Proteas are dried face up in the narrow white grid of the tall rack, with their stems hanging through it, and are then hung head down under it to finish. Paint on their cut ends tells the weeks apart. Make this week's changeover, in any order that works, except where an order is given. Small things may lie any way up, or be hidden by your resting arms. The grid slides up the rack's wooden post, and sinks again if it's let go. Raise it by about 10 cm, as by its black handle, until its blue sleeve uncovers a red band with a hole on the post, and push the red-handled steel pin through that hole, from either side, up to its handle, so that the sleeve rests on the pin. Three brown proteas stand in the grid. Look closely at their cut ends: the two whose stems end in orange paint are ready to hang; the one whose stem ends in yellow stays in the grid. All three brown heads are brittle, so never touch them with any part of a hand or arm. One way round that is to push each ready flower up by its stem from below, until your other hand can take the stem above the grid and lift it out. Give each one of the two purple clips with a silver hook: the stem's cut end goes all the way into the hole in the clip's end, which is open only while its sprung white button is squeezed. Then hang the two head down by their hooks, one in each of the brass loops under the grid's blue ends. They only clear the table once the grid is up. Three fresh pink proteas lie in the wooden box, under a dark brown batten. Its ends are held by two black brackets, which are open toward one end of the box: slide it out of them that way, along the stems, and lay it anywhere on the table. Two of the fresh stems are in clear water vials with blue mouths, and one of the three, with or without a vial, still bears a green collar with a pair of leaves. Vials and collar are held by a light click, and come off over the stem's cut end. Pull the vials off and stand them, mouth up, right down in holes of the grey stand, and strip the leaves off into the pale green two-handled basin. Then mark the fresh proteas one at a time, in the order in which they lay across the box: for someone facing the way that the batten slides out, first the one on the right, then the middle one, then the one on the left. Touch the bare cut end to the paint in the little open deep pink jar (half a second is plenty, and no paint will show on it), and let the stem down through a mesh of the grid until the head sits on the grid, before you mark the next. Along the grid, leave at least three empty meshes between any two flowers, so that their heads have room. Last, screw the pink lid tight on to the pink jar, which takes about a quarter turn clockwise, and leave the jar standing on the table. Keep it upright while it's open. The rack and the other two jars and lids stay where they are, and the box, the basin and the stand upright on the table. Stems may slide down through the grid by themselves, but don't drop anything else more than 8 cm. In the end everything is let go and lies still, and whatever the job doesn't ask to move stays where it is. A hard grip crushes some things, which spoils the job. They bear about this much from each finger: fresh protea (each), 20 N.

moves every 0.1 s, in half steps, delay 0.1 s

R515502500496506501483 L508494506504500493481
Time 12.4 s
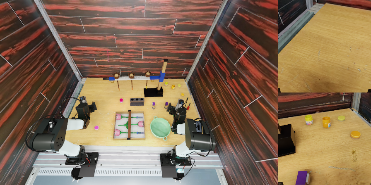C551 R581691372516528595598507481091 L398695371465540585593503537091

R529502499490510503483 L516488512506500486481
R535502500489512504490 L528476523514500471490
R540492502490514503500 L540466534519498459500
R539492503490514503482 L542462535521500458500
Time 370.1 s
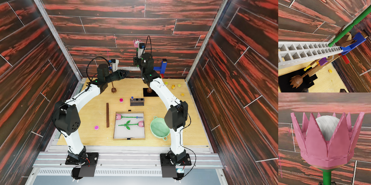C551 R500604421471491595596499529008 L484636405576516563556434450033

R498542507490500495500
R497540505490500495500
R497538505493500496500
R497542505490500495500
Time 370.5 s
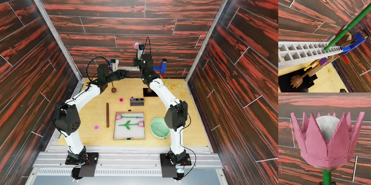C551 R500607422471493595596499529008 L484636405576516563556434450033

R497542505490500495500
R500500500500500500500
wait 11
R500490500
R500482500
R501472498502500501500
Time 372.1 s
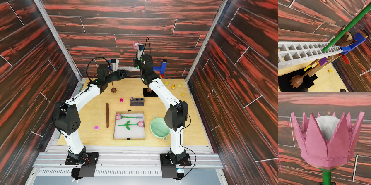C551 R500605422471492595596499529008 L484636405576516563556434450033

R501472498502500501500
R501484498501500502500
R500488500500500500500
hold
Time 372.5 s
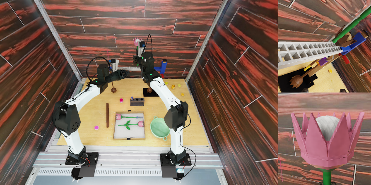C551 R500599421471488595596500529008 L484636405576516563556434450033

R499504502
R499510502
R497514505
R497514505
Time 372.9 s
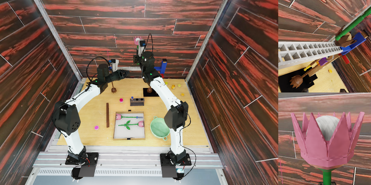C551 R501598420471487595596500529008 L484636405576516563556434450033

R497514505
R497514505
R497514505
R497514503
R499510502
R500504500
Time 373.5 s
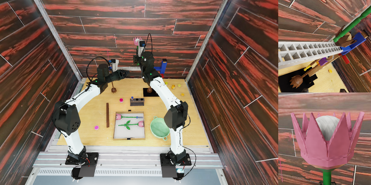C551 R500600421471489595596499529008 L484636405576516563556434450033

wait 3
R498506501
R499512502498500499500
R499518504
R497524505495500497500
R498530507494500495500
R497536509492500494500
R497536509492500494500
R497538509492500494500
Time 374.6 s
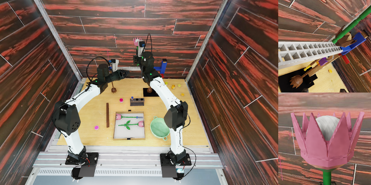C551 R500601421471490595596499529008 L484636405576516563556434450033

R497540509492500494500
R497540509492500494500
R497540509492500494500
R497540509492500494500
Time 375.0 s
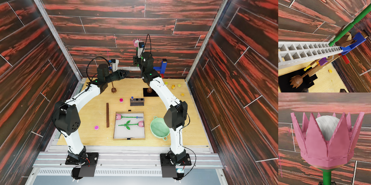C551 R500603422471492595596499529008 L484636405576516563556434450033

R498540507492500494500
R498540507493500496500
R499538504493500496500
R499534504494500495500
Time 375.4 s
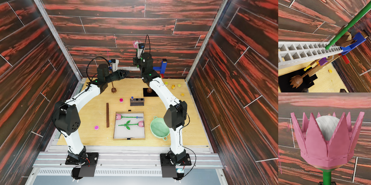C551 R499606422471495596596498529008 L484636405576516563556434450033

R499530504
R499528502495500497500
R499534502495500497500
R499538504493500496500
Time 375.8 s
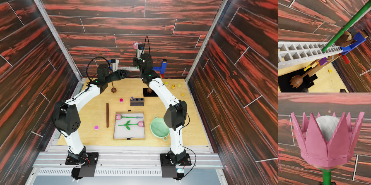C551 R499607422471494596596498529008 L484636405576516563556434450033

R499544504490500495500
R500500500500500500500
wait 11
R500492500
R500484500
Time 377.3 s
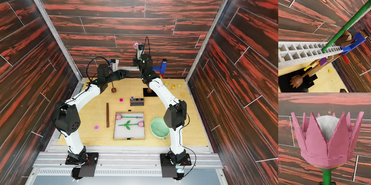C551 R499607423471494596596498529008 L484636405576516563556434450033

R501474498502500501500
R505470494
R508472493505500503500
R513470494505502503500
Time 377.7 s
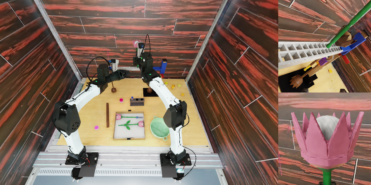C551 R500603422471493595596499529008 L484636405576516563556434450033

R513470494507502504500
R512464492507502504500
R512466492507500504500
R512466492507500504500
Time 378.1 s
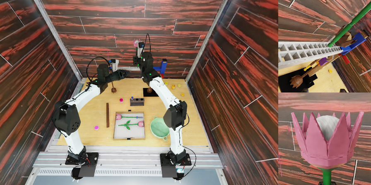C551 R500602422471492595596499529008 L484636405576516563556434450033

R510472493505500503500
R508474493505500503500
R508474493505500503500
R508478493505500503500
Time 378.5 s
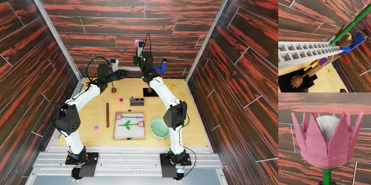C551 R500601422471492595596499529008 L484636405576516563556434450033

R508480493
R508480493
R509480495
R509480495
R506480494
R506480492
R506480492
R506480494
R506480494
R506480492
R506480494
R506480494
R506480492
R506480492
R506480494
R506480494
R506480494
R506480492
R506480492
R508474491507500502500
R509466487507500504500
R509466487507500504500
R509468489507500504500
R507472489507500504500
R503478491505500503500
R499482490
R501480491
R504480493
R506480492
R506480492
R506480494
R506480492
R506480492
R506480492
R506480494
R506480492
R504482493
R505482494
R504482493
R504482493
R504482493
R504482493
R504482493
R504482493
R504484493
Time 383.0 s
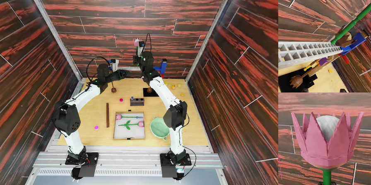C551 R500601422472490595596499528008 L484636405576516563556434450033

R505488494
R503490495
R503490495
R503490495
R503490495
R502490493
R506486494
R510484493
R510484493
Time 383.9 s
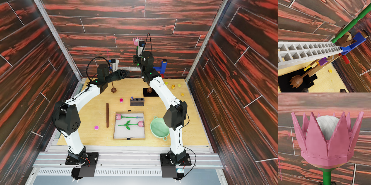C551 R500600422472490595596499528008 L484636405576516563556434450033

R510484493
R503492495
R495500497
R496502499
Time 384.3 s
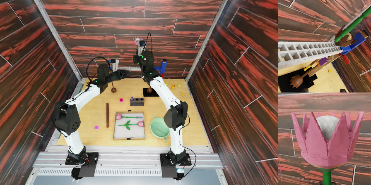C551 R500599421472489595596500528008 L484636405576516563556434450033

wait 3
R498510501
R498516501
R496522501
R496520501
R497512497
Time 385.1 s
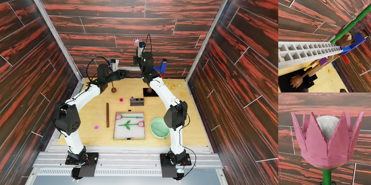C551 R500602422472490595596499528008 L484636405576516563556434450033

R498508494
R496512495
R496506495
R498498494
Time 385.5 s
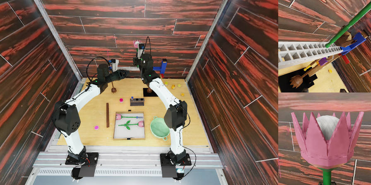C551 R500605422472490595596499528008 L484636405576516563556434450033

R498492494
R500494494
R498496494
R500496494
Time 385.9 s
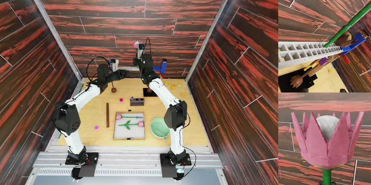C551 R500604422472489595596500528008 L484636405576516563556434450033

R498498494
R498498494
R498498494
R498498494
R498498494
R498498494
R501498496
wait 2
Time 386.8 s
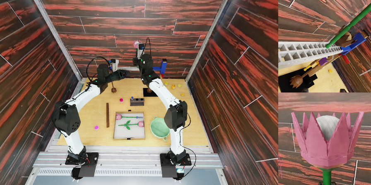C551 R500604421472489595596500528008 L484636405576516563556434450033

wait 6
R500506500
R498512501498500499500
R498516501495500497500
R496516501
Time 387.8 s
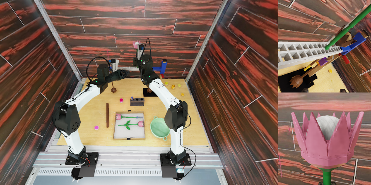C551 R500605421472490595596499528008 L484636405576516563556434450033

R496520501494500495500
R494526502493500496500
R496520501494500495500
R497522503494500495500
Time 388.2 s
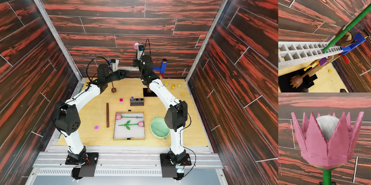C551 R499607421472491595596499528008 L484636405576516563556434450033

R495526504494500495500
R497522503494500495500
R497524503495500497500
R497524505495500497500
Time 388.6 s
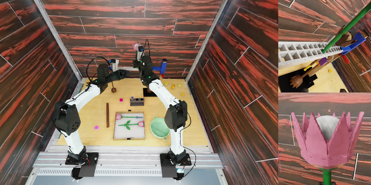C551 R499609421472493596596499528008 L484636405576516563556434450033

R497522505495500497500
R497522505495500497500
R495524506494500495500
R497524505495500497500
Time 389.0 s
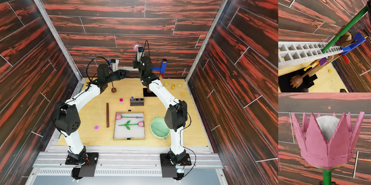C551 R499611422472494596596499528008 L484636405576516563556434450033

R497520505
R497518505
R497506503
R499498502
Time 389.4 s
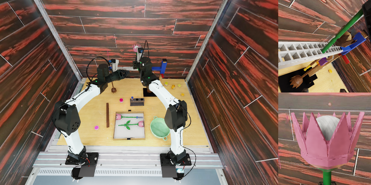C551 R499612422472495596596498528008 L484636405576516563556434450033

R499496502500500500500
R499496502
R499496502
R499496502
R499496502
R499496502
hold
R499504502
R497512505
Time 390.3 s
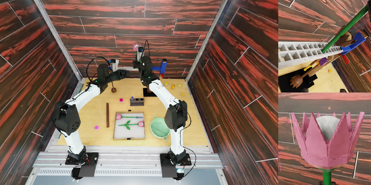C551 R499610422472493596596499528008 L484636405576516563556434450033

R497514505
R497512505
R497512505
R497512505
R497514505
R497514505
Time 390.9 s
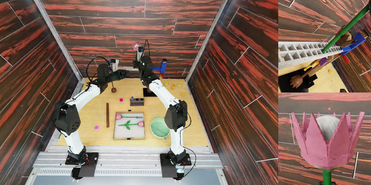C551 R499610422472494596596499528008 L484636405576516563556434450033

R497514505
R497514505
R497514505
R497514505
R497514505
R497514505
R497512505
R497512505
R497512505
R497512505
R497512505
R497512503
R499506502
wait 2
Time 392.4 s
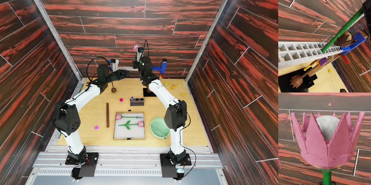C551 R499612422472495596596498528008 L484636405576516563556434450033

hold
R503508495505500503500 L487498491
R504518493510500505500 L473496485
R507534488515500508500 L458498465501502504495
R511530480520500511500 L448492447502506508495
